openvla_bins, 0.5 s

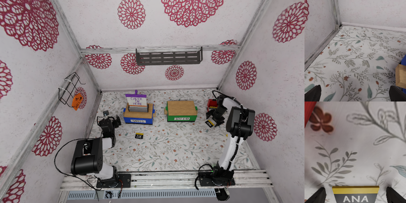R 464 160 983, -9 68 72, 50 66 -56, 80. L -308 123 932, -26 -48 84, 96 -23 16, 92. Camera 888, -3 -63 -77

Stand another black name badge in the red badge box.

128 126 127 128 128 128 170 128 128 128 128 128 128 255
